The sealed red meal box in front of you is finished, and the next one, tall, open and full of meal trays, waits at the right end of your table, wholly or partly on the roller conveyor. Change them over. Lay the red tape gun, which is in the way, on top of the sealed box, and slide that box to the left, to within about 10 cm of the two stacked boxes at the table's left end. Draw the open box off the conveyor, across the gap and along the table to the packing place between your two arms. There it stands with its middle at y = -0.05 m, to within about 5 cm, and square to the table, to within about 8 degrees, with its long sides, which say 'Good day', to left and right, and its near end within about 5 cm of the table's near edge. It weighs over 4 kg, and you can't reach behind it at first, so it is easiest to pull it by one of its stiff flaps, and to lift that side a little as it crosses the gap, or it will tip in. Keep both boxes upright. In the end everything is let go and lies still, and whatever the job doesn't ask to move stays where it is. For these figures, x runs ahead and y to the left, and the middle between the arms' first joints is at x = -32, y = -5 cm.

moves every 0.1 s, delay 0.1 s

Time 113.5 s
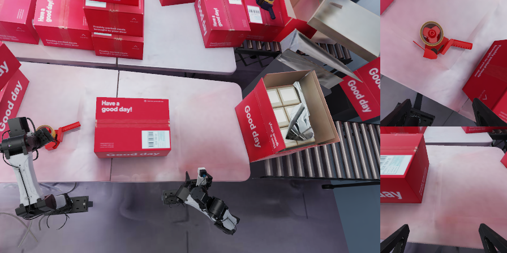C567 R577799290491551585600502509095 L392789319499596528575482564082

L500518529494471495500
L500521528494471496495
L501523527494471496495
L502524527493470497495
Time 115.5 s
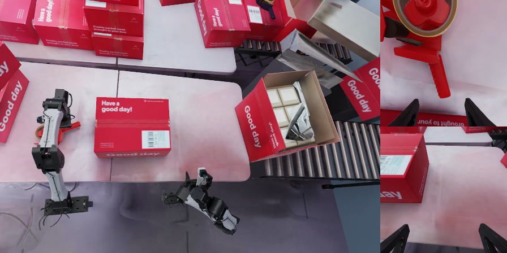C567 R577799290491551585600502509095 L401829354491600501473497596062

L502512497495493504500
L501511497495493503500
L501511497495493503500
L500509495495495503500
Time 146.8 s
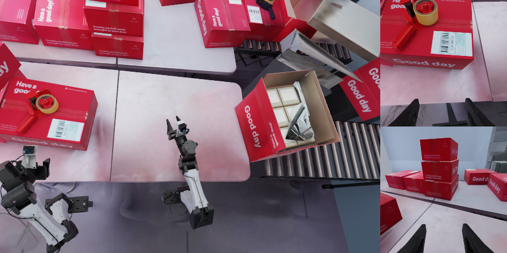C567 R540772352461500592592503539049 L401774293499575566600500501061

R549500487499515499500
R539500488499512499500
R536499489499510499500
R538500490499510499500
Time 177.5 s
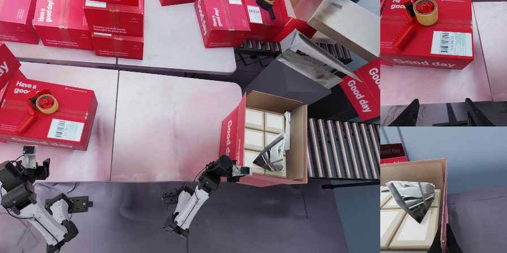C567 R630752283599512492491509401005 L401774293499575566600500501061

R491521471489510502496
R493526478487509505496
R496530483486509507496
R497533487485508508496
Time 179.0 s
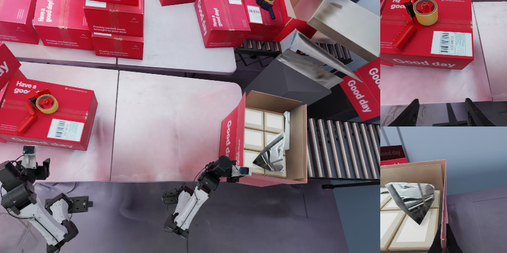C567 R630752283599510491490509401005 L401774293499575566600500501061

R502544499480504512496
R502543499481504512496
R502544500481504512496
R502544499481504512496
R502544499480504512496
R502544500480504512496
R503544500481504512496
R502544499481504512497
R502544499481504512496
R502544500481504512496
R502544500481504512496
R503544500481504512496
R502544499480504512497
R503544500480504512496
R503544500481504512496
R502544500481504512496
R502544500481504512497
R502544499481504512497
R503544499480504512497
R503544500480504512496
R502544500481504512496
R502544500481504512497
R502544500481504512496
R502544499480504512497
R502544500480504512497
R502544500481504512496
R503544500481504512497
R502544499481504512496
R503544500480504512497
R503544502481504512516
R504544505481504512516
R504544505481504512512
R504543505482503512500
R499528506482503512500
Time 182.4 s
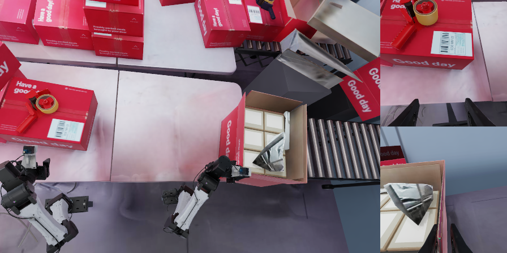C567 R630751282599510490489509401019 L401774293499575566600500501061

R493513507482503512500
R490495507482503512500
R490490505480504512500
R494491503477505512500
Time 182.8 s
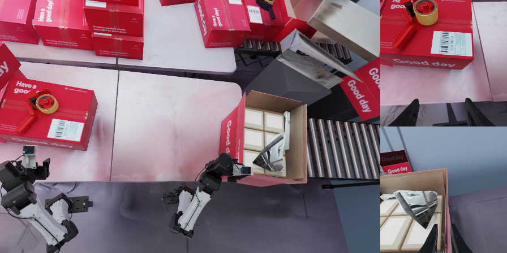C567 R626738283599510493491514401019 L401774293499575566600500501061

R497494504474505513500
R501514505473505512505
R503531507472505512505
R505545510471504512500
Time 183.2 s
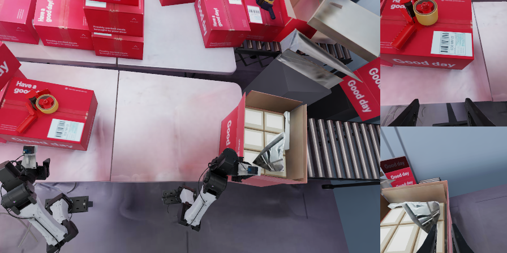C567 R624723282599512492490516402022 L401774293499575566600500501061

R505541511474503511500
R505537511477503509500
R505535512478503509500
R505534511478503508500
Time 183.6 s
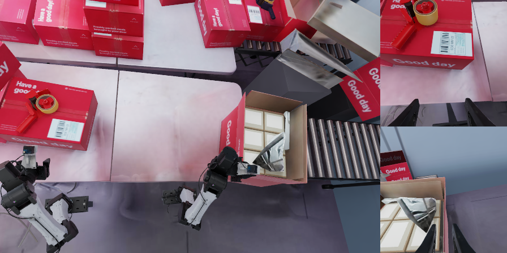C567 R624726282599514490489511401023 L401774293499575566600500501061

R506534512478503508500
R506533511479503508500
R506534513478502508500
R506534513478502508500
R506534513478502508500
R507534514478502508500
R507534514478502508500
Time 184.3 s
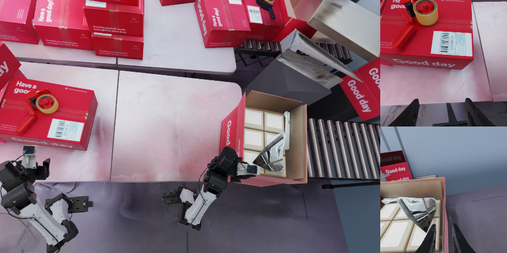C567 R624726281599514490489511401023 L401774293499575566600500501061

R505531511480502508500
R504528509481502507500
R504527509482502507500
R504526509482502507500
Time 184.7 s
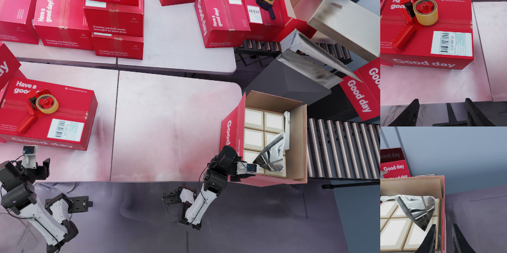C567 R624727282598515490488508401023 L401774293499575566600500501061

R504526508483502507500
R504526508483502506500
R504525507484502506500
R504525508483502506500
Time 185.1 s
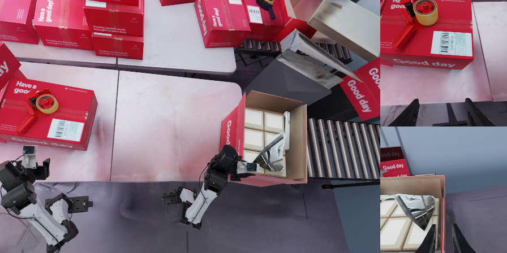C567 R624728282598515489488507401023 L401774293499575566600500501061

R505526510483502506500
R504526509483502506500
R504526509483502506500
R505526509483502506500
R505526509483502506500
R505526509483502507500
R505527509483502507500
R504526509483502507500
R503525507483502506500
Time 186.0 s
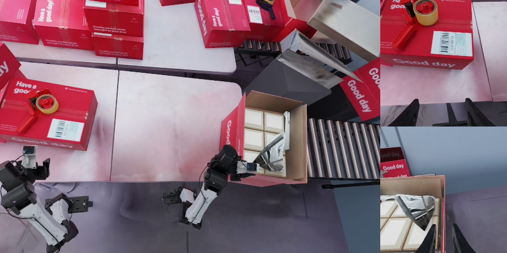C567 R624728282598515489488507401023 L401774293499575566600500501061

R503525507483502506500
R504525507484502506500
R504526508483502506500
R505524520483494506500
R506523532483486506500
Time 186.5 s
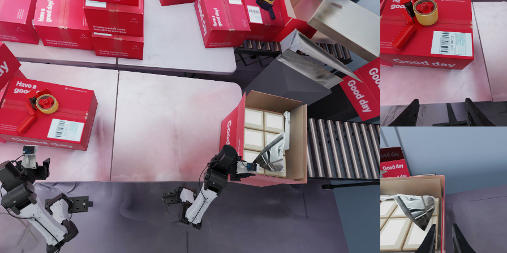C567 R624728283598515489488506401023 L401774293499575566600500501061

R507521543484479506505
R506519549485475506505
R507520553485473506506
R508525558484471506500
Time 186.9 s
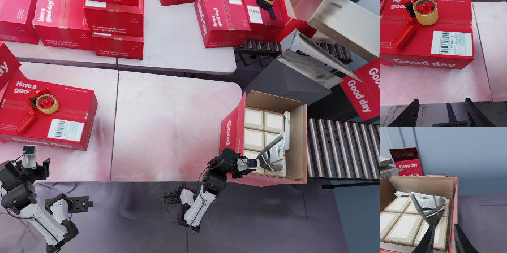C567 R624725289599513507506506400029 L401774293499575566600500501061

R509530559483471506500
R508533561482470506500
R506535560482469505500
R506538560482469505500
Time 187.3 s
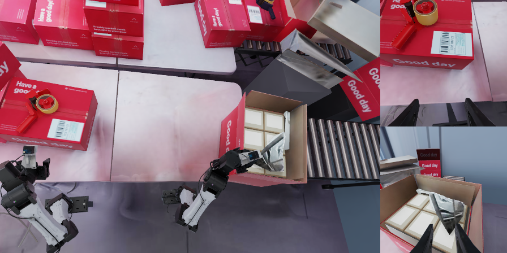C567 R625722300595511530530502405031 L401774293499575566600500501061

R506543561481468505505
R506544561481468506505
R506546562481468506505
R505548562482468507500
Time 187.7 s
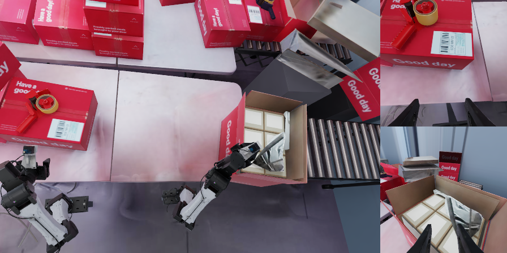C567 R625721310585508553553494415036 L401774293499575566600500501061

R504549561482468507500
R504549559483468508500
R503547557483468508500
R500542552485468507500
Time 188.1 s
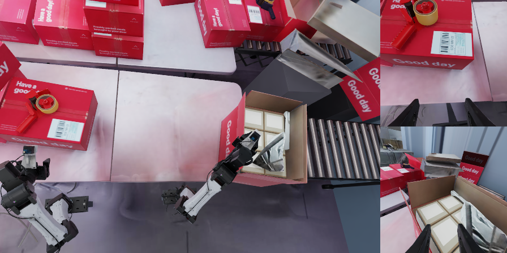C567 R627725325568513572573485434037 L401774293499575566600500501061

R499540549486468507505
R499544548486469508505
R499545537487476509500
R499548534486478510500
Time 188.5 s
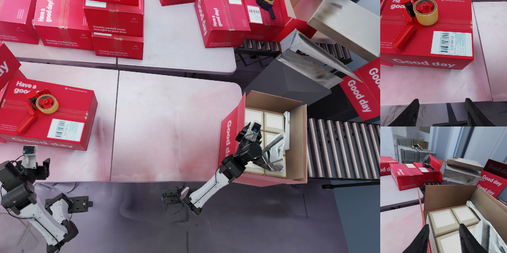C567 R627725336548514587587478456042 L401774293499575566600500501061

R499547530487480511500
R501545528487482511500
R503550524486485513500
R503555519484490514500
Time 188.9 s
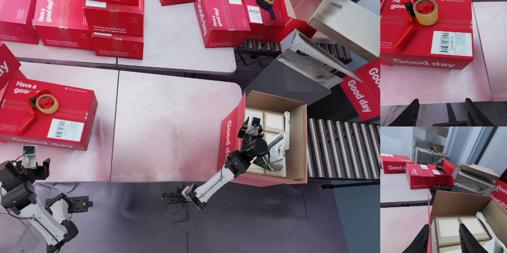C567 R626724343533515593592473472042 L401774293499575566600500501061

R503557515483493515500
R503558512482495516500
R503558512481496516500
R504560512480496517500
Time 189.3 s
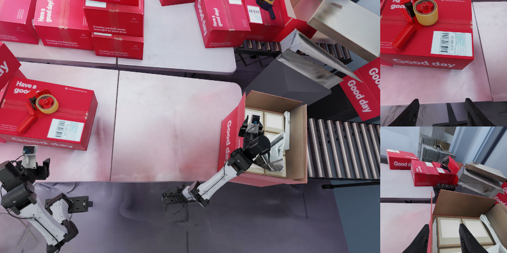C567 R627726345529519594593470478042 L401774293499575566600500501061

R504562512480496517500
R503561511482497517500
R502558509484498517500
R502553507486498516500
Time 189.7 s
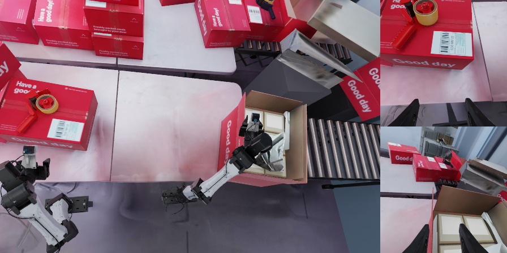C567 R627728346527525593593470481042 L401774293499575566600500501061

R503551507487498515500
R503550507487499515500
R503550507487499515500
R503550507487499516500
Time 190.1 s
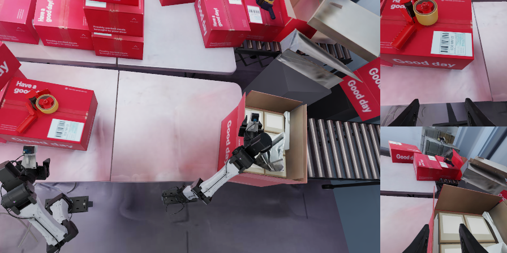C567 R627729346526526593594470482042 L401774293499575566600500501061

R503549507487499516500
R503549507487499515500
R504548508488499515500
R504549508488499515500
R504549508488499515500
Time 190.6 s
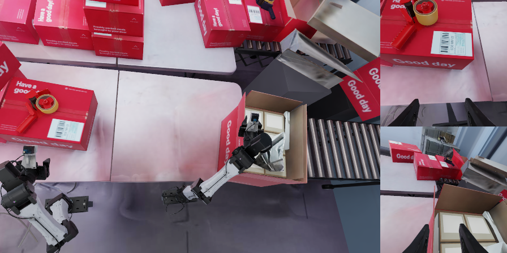C567 R627729346526526593594470482042 L401774293499575566600500501061

R504549508488499515500
R504549508488499515500
R504549508488499515500
R504546507488499514500
R502536505491499512500
R500523502494499508500
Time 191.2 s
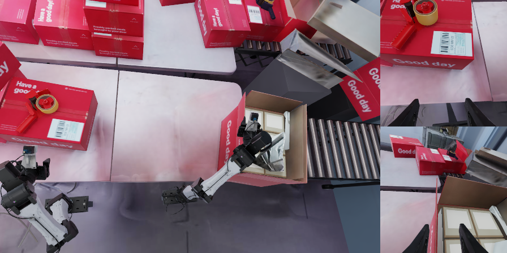C567 R628737348524534591596475484042 L401774293499575566600500501061

R497513500496499506500
R496509499497499505500
R496508499498499504500
R497506500498499504500
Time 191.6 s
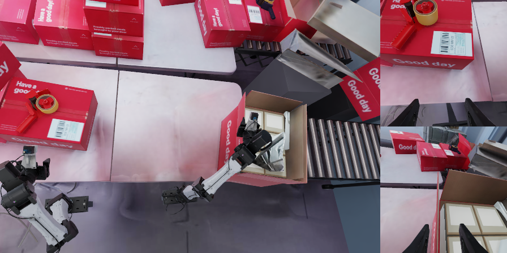C567 R628740348523538590596478485042 L401774293499575566600500501061

R497506500499499503500
R497505499499499503500
R497505500499499503500
R496505500499499503500
R497505499499499503500
R496516501494499505500
R495527503490498507500
R497532503487499508500
R500533502485501507500
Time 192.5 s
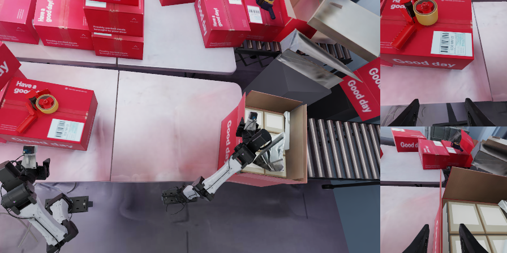C567 R627743349521542589597480487042 L401774293499575566600500501061

R503531499485503505500
R502529497485503503500
R501522495489502503500
R501519494491502503500
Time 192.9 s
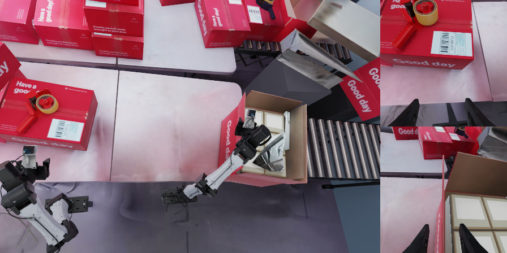C567 R628749351520551584597481488042 L401774293499575566600500501061

R500517495492502504460
R500517495493502504460
R499518495493501505480
R500500500500500500504
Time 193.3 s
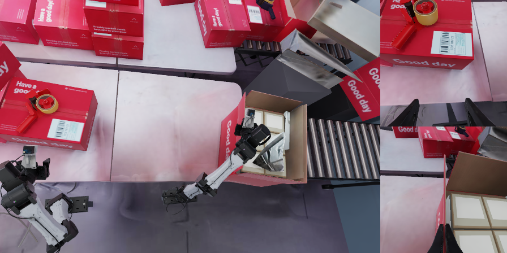C567 R627748351520552583597480488005 L401774293499575566600500501061

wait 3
R501504498498501501500
R501507497496501502500
R501508497495501502500
R502511496493501503500
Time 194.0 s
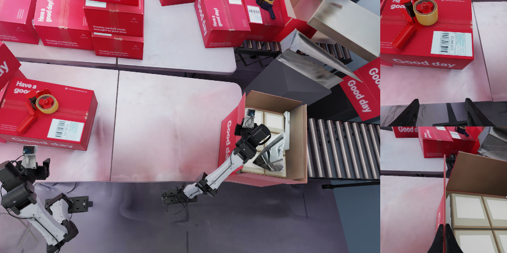C567 R627748351520552583597481488005 L401774293499575566600500501061

R502514495492502503500
R502515494492502503500
R501515495492502503500
R501514495493502503500
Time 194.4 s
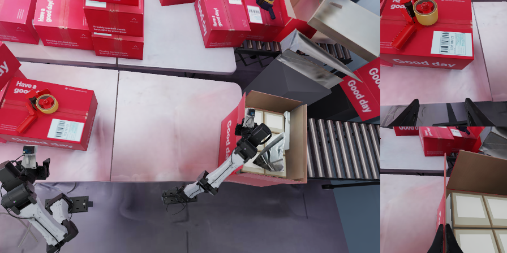C567 R628749351520554582598481489005 L401774293499575566600500501061

R501514495493502503500
R501514495494502503500
R501514495494502503495
R501513495494502503495
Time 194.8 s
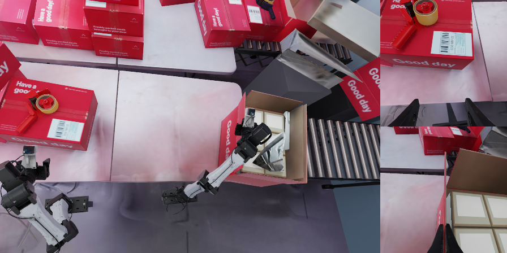C567 R628749351520555581598481489005 L401774293499575566600500501061

R501513495494502503500
R501513495494502503496
R501513495494501503496
R501513495494501503496
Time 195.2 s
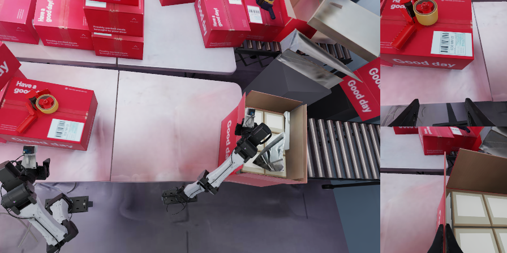C567 R628749351520555581598481489005 L401774293499575566600500501061

R501513496494501503496
R500513496495501503496
R500514496495501502496
R501514496495501502496
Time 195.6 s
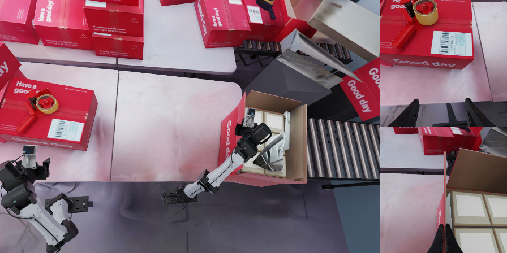C567 R628749351520555581598481489005 L401774293499575566600500501061

R501514496494501502496
R501514496494501503496
R501514496494501503496
R501514496494501503496
R500513496494501502497
R500513496494501502497
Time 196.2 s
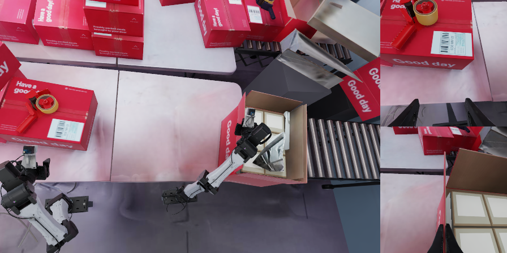C567 R628749351520555581598481488005 L401774293499575566600500501061

R500513496494501503497
R501513495495501503497
R501513495495501503496
R500513496495501503497
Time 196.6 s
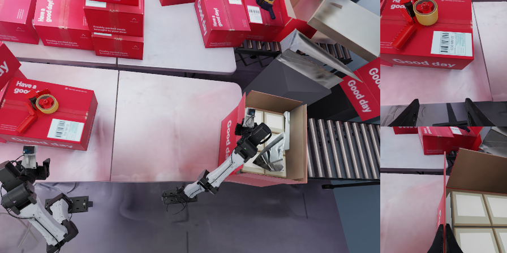C567 R628749351520555581598481488005 L401774293499575566600500501061

R499513497495500502497
R499513496495500502496
R500513496495500503497
R500513496495500503496
R499513497495500502497
R500513496495501502497
R500513496495501502497
R500514496495501502497
R498497496500500499497
R496481495505500496497
R494466495510500492497
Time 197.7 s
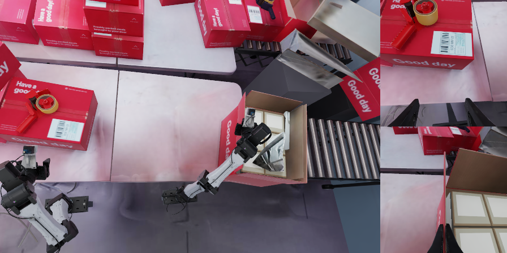C567 R628749351520555581598481488005 L401774293499575566600500501061

R492451495515500489497
R492451495514500489497
R493452494514500489497
R493452494514500489497
R493452494514500489497
R492452494514500489497
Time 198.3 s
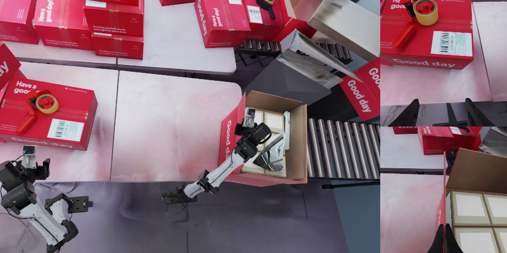C567 R628749351520555581598481488005 L401774293499575566600500501061

R493452494514500489497
R493452494514500489497
R493452494514500489497
R493452494514500489497
R493452494514500489497
R493453495514500489497
R493454496514499489497
R494454497514499489497
R494454497514499489497
